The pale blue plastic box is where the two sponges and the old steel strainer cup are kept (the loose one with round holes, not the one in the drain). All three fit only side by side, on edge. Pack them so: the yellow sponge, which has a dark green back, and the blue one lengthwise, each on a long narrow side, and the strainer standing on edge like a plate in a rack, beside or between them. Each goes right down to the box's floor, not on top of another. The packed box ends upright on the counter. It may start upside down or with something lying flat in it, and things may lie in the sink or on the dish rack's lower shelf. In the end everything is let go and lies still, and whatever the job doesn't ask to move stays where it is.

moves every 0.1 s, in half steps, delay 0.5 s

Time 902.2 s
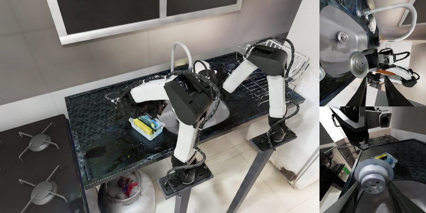C543 R519671431413520455458517589060 L508654424563532571525405521037

R487466499508496517490
R494476499506498511490
R497486501503500508490
R497494501
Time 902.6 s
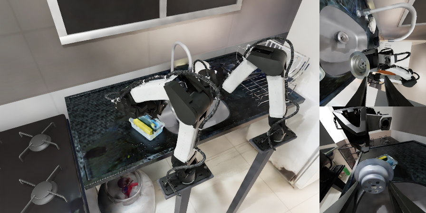C543 R518670431413518454457516589060 L508654424563532571525405520037

hold
hold
hold
hold
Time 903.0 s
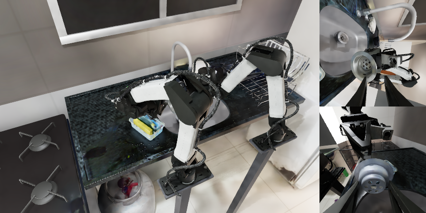C543 R516665431413513453454511588060 L508654424563532571525405520037

L510506511499500497500
L517510521
L520508527500498496500
L508500526
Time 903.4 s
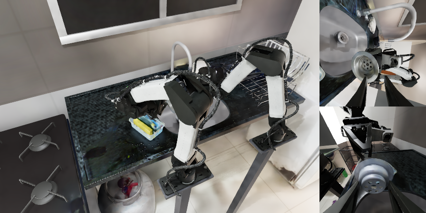C543 R516664431413511453453509588060 L508654424563532571525405520037

L501496527503494499500
L498496528504494497500
L503496526
L503494526505496498500
L503494528505498498500
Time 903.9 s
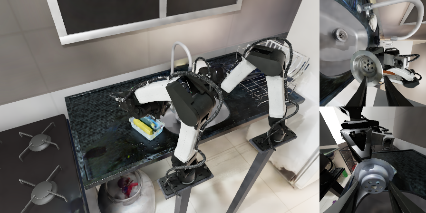C543 R516664431413511453453509588060 L512657425565532569524405522037

L503492528507498499500
L500490524506498501500
L497490516506498501500
L494488513506498501500
